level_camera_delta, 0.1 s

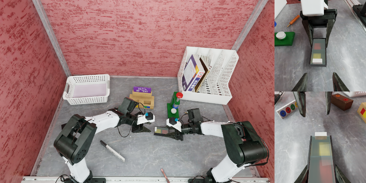R 187 832 396, -86 50 9, 12 3 99, 44. L 83 782 400, 83 56 -5, -8 4 -100, 44. Camera 884, 2 77 64, 100 -2 0

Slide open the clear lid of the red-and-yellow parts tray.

R499520494504497500456 L501515495496501503499
